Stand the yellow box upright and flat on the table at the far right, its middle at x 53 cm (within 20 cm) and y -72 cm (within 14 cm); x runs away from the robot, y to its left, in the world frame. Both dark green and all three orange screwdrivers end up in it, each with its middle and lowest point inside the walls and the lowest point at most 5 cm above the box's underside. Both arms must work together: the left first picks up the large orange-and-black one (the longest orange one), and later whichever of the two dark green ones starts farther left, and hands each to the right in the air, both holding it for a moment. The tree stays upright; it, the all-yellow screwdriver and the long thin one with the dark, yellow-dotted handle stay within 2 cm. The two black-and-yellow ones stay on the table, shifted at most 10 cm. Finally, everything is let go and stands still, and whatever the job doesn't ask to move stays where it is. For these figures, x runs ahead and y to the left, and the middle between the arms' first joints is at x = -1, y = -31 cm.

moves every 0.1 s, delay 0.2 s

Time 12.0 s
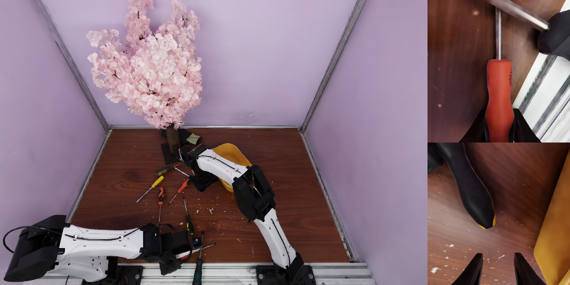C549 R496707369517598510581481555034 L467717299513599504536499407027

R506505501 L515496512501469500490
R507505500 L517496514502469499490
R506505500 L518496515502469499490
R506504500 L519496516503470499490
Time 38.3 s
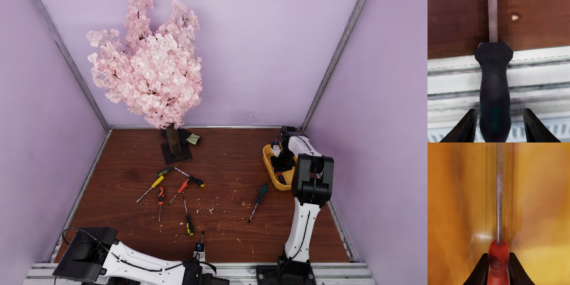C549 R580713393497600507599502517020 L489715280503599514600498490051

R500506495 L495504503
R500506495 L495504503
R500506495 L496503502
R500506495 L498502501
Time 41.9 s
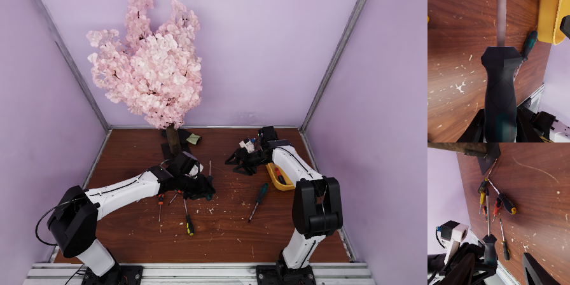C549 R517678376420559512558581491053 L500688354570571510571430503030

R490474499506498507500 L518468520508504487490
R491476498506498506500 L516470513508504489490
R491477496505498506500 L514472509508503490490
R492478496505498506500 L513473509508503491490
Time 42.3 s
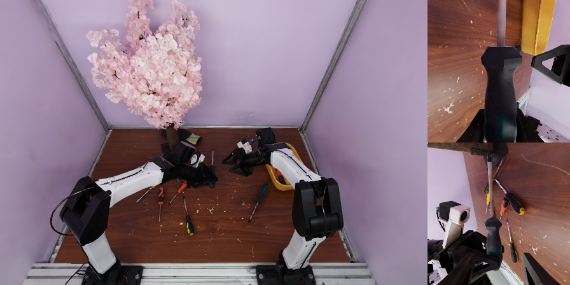C549 R514677376417555513554583490053 L503685363576564510564423504030

R493481496505498505500 L513474509508503491490
R495488498503498503500 L512474509508503492490
R498497499 L511477509508502493490
L508483507506501495490
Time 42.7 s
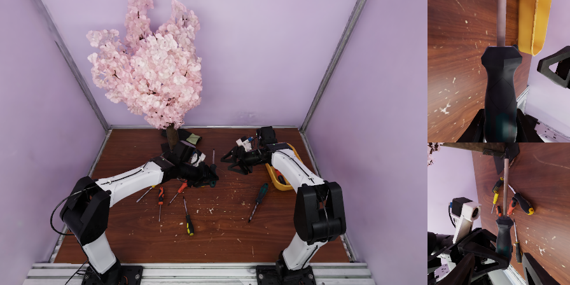C549 R513672375415551514551586494053 L504683364578562509562422502030

R500502501 L504491503504501497490
R501503501 L501496501
R501503501
R501503501
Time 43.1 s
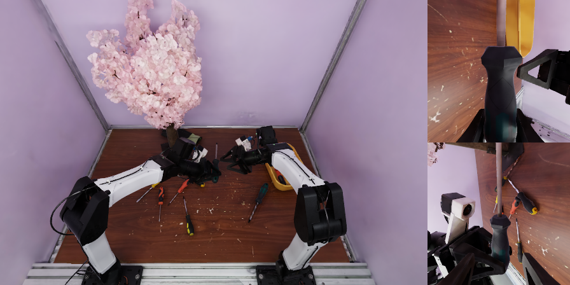C549 R512671375414550514550587495053 L506679366581557512558419497030

R500502501
R500502501
R501502501
R500502501
R500502501
hold
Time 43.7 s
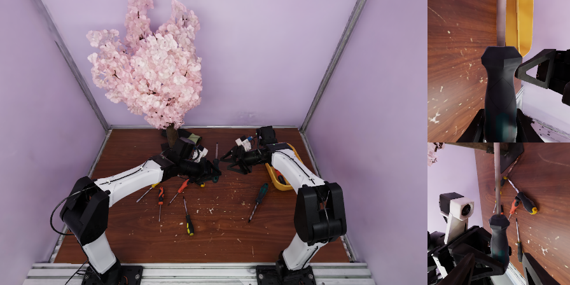C549 R512671375414550513550587494053 L506678366581557512558418496030

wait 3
R496500506502502500500
R491501512504503500500
R483506513504503500500
R478512512502504500500
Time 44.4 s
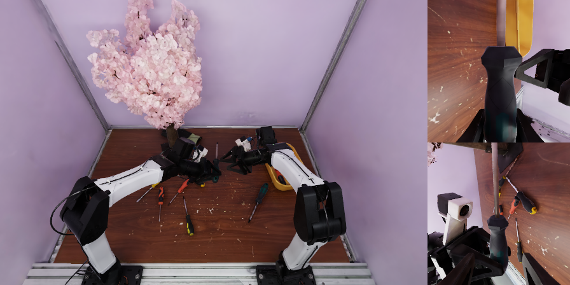C549 R512672375414550513550587495053 L506678366581557512558418496030

R478517508500503500500
R482519505498503500500
R489516505498503500500
R494512503499503500500
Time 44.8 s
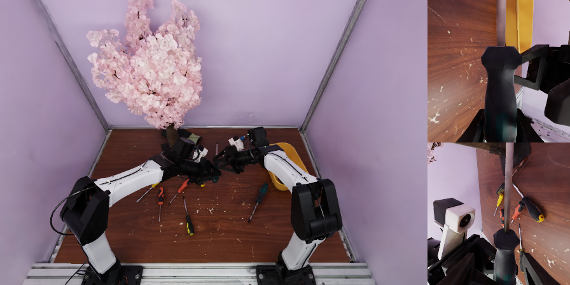C549 R504674377414549514550587498053 L506678366581557512558418496030

R498508502
R499506502
R500505501499502499460
R501505501499502499460
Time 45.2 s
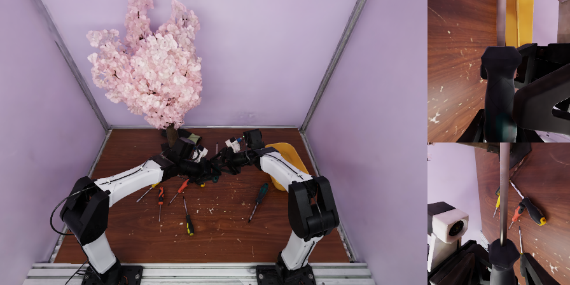C549 R502676377414549514549587497053 L506679366581557512558418496030

R501505501499502499464
R500503500499501500475
R500503500499501500475
R500503500499501500475
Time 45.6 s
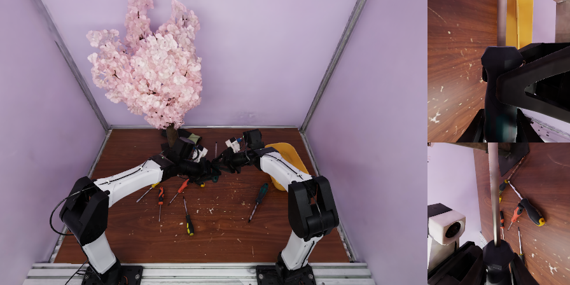C549 R502677378415550515550586496026 L506678366581557512558418496030

R500503500
R501502500
R501502501
R501502501
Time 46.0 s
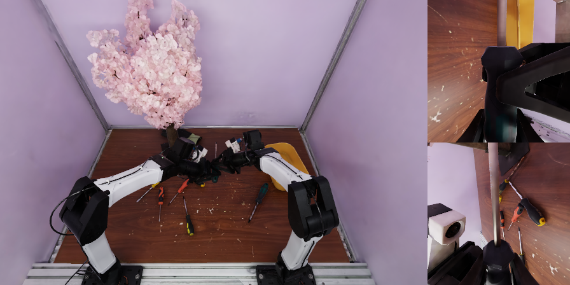C549 R502677377414550515550587496026 L506679366581557512558419496030

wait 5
L501499500500500499526
L501500500500500499526
L501500500500500499523
R499496499 L500502498
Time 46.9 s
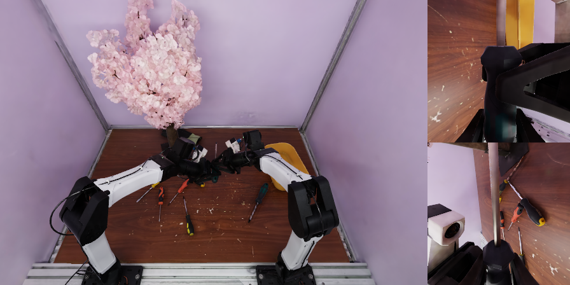C549 R502678378415550515550586495026 L506678366581557512558419496043

R498494498 L499504497
R498494498 L499504497
R498494498 L498505497
R498494498 L494502495
R498494498 L490499493499502501500
R505497494500497499490 L478495489
R512501490500496497490 L465492488500503502500
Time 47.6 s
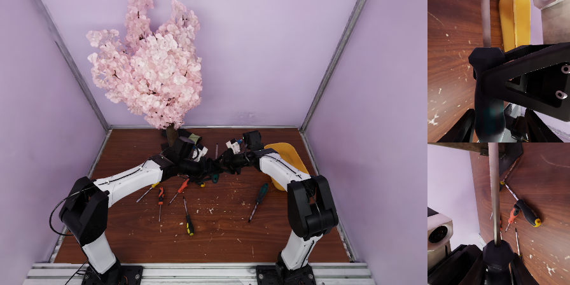C549 R502679378416552516551586494026 L506677366582556513557418495055

R532504490501494490490 L446494487501502506500
R547504493502493485490 L434496485502502510500
R568504502504493478490 L423504482503501517500
R580510505504492472490 L416511479502501522500
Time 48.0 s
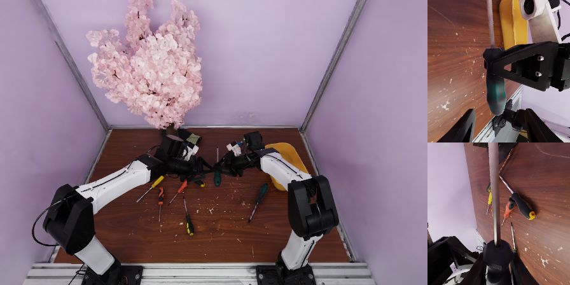C549 R506680375417555511555583494026 L495672364582556515557418493055

R588521506501491467490 L411516478502500526500
R592528504498490465490 L407519479502500529500
R593529503496489464490 L405521480502500530500
R594527502496488464490 L406520480501500530500
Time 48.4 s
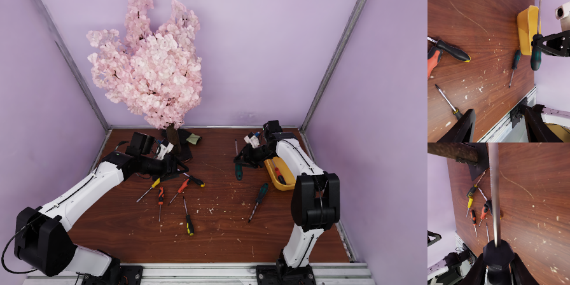C549 R529679383431571515572570502026 L469668362571566523569429490055

R595524502495487463490 L406518481502500529500
R595522501494487463490 L408514481503501529500
R595521502493488464490 L408511483503500528500
R594521502492489465490 L410509484503500528500
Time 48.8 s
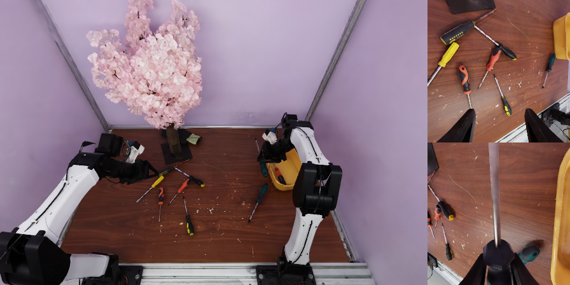C549 R557685390456589512590543509026 L439670360550580533586449493055

R585519501491491469490 L418508486502499525500
R577517501491492473490 L426506487501499522500
R556513497492494480490 L447505489500500516500
R540509495493496486490 L463504491498500511500
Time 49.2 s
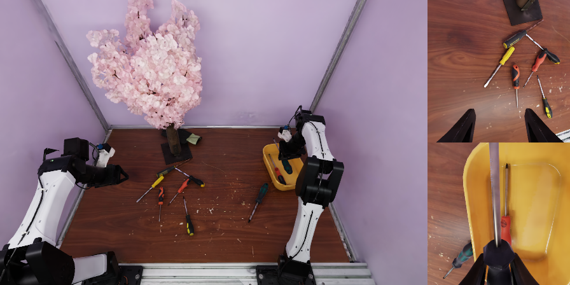C549 R582690396483598510598515515026 L411671358527587542596471498055

R524506491493497491490 L482503493498501506500
R516503492494498494490 L491503495497502504500
R511504491494499495490 L496503495497501502500
R509504490494499496490 L497503496497501502500
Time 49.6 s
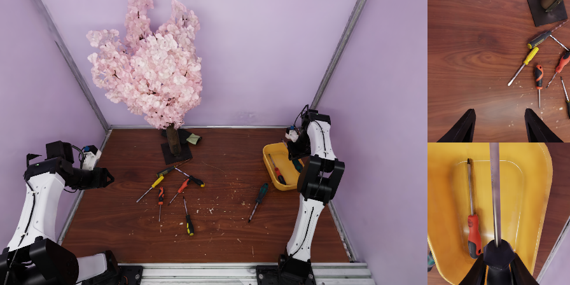C549 R593692398494599508598504518026 L400672356517588544598481499055

R508505490494500496490 L497502496497501501500
R508505490494500497490 L497503496497501501500
R506504492495500497490 L498502496
R504503494497500498490 L498502498
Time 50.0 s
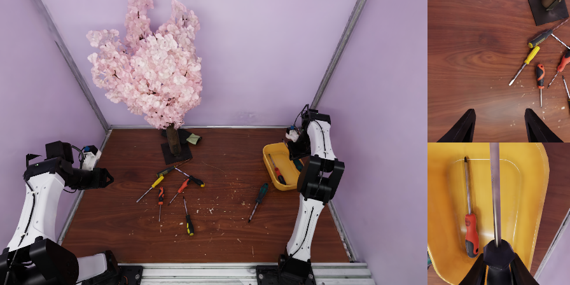C549 R594692397496600507598503518026 L399672356517589543598482499055

R502501496
R501500498
hold
hold
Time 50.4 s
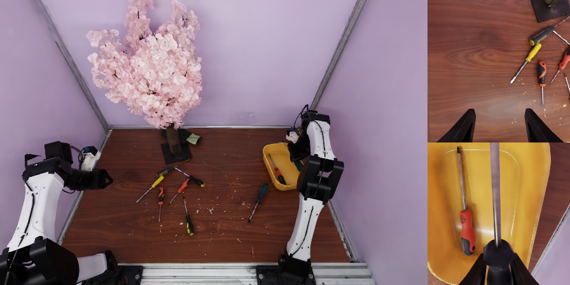C549 R595693396498600504598501519026 L399672355516589542599483498055

hold
hold
hold
R500497500
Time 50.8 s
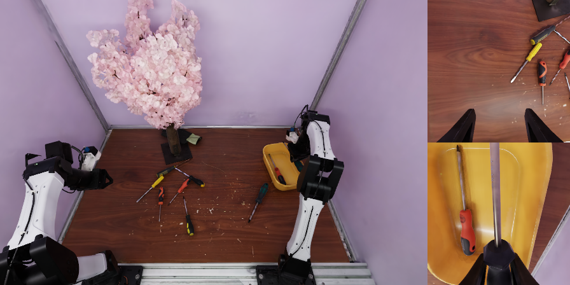C549 R595693396498600503598501519026 L399672355516590541598483499055

R500497500
R500496500
R500497500
R500496500
R500496500
R500496500
R500496501
R500497501
R500497501
R502503506504501500490
R504511510506502499490
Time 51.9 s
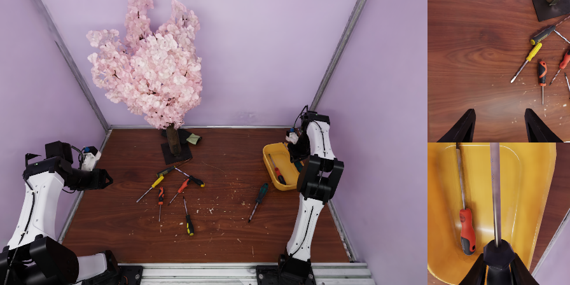C549 R595693395498600503598502519026 L399672355516590541598483499055

R504526508505502500490
R503538507504503500490
R502541505503502500490
R501539506503502500490
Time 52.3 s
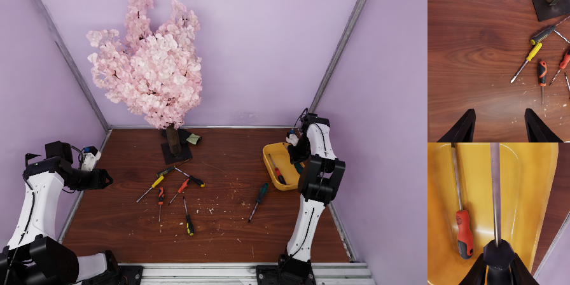C549 R595697395498600504598501518026 L399672355516590541598483499055

R501530507503502500490
R501525507503502500490
R501519506
R500517503501502501490
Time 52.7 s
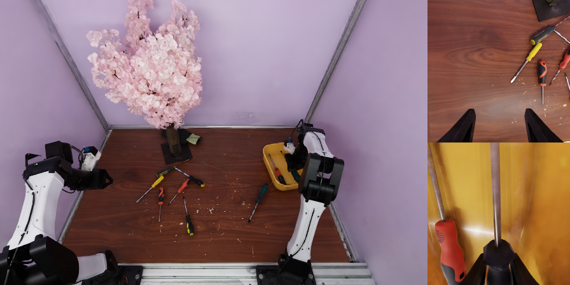C549 R595709393498600503598501518026 L399672355516590541598483499055

R500512502
R500509502
R499508502
R498507501
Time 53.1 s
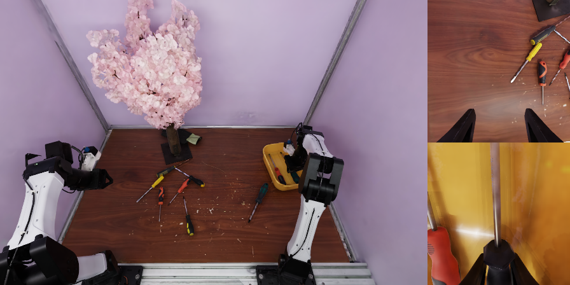C549 R596712394498600504598501517026 L399672355516590541598483499055

R498507501
R498507501
R498507501
R498507500
R498507499
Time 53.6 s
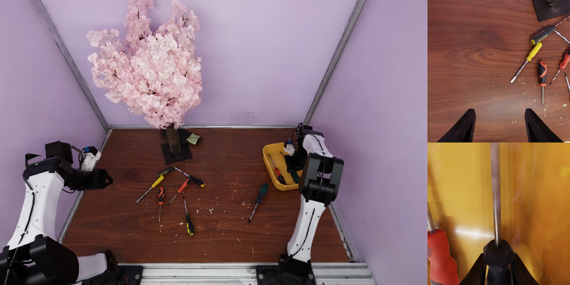C549 R596712394498600505599501516026 L399672355516590541598483499055

R498506499
R499505499
R499505500
R499504499
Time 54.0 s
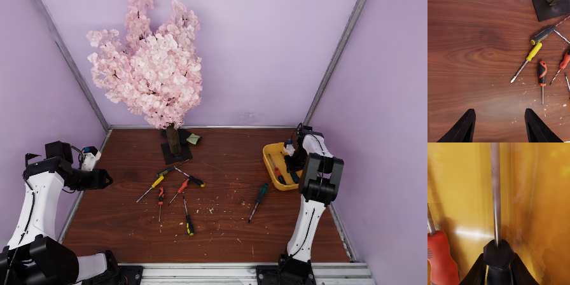C549 R596712394498600505599501516026 L399672355516590541598483499055

R499504500
R500502500
hold
hold
